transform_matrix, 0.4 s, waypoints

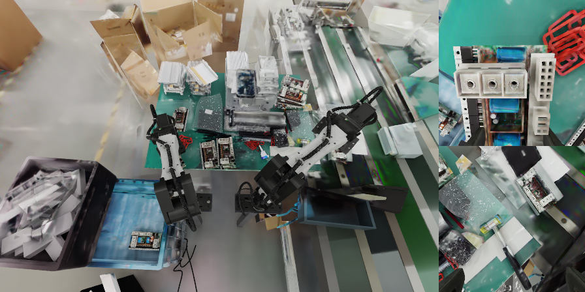R 215 -410 239, 41 -38 -83, -68 -74 0, 94. L 187 232 89, 15 13 -98, 57 -82 -2, 51. Camera -185 36 905, 46 -1 -89, 2 -100 2
right matrix: 0.613 -0.676 0.409 0.215 -0.561 -0.737 -0.376 -0.410 0.556 0.001 -0.831 0.239; gripper: 0.094
left matrix: 0.808 0.571 0.148 0.187 0.557 -0.821 0.126 0.232 0.193 -0.020 -0.981 0.089; gripper: 0.051

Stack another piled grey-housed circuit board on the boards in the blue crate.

right matrix: 0.613 -0.676 0.410 0.215 -0.561 -0.737 -0.377 -0.410 0.556 0.001 -0.831 0.240
left matrix: 0.539 0.836 0.106 0.052 0.816 -0.549 0.182 0.337 0.211 -0.012 -0.977 0.063; gripper: 0.010
